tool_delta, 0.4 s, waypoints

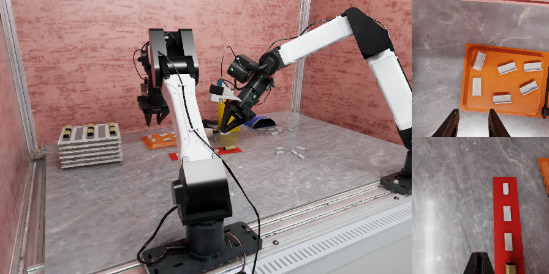R 56 263 851, -60 77 -20, -31 0 95, 9. L -178 273 960, -20 91 37, 88 0 48, 35. Camera 360, 0 32 95, 100 0 0

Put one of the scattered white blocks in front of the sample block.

R550501588500500500495 L500500500500500500499
